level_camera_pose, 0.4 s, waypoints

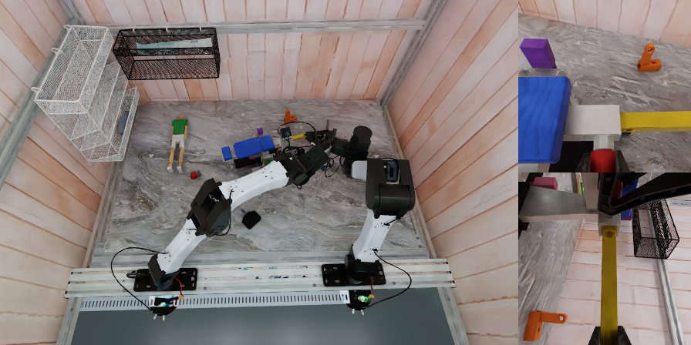R 167 805 600, -89 5 46, -7 -100 -1, 12. L 74 810 545, -21 50 84, 96 -4 27, 16. Camera 966, -1 87 49, 100 1 0
R542701400411505546493400499012 L518703386479550584596496527016

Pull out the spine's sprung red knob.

R542701400411505546493400499023 L519702386479550584596495527030
